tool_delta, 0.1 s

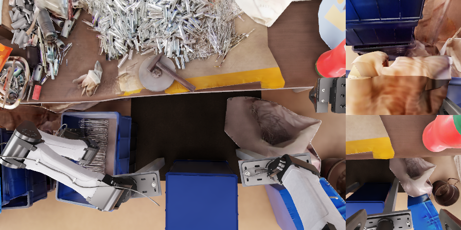R 299 499 83, 1 98 20, 100 -1 0, 91. L -600 893 -52, -82 57 -2, -2 0 100, 87. Camera 699, -13 99 8, 99 13 0

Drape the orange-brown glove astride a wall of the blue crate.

R500500500500500500501 L500500500500500500497
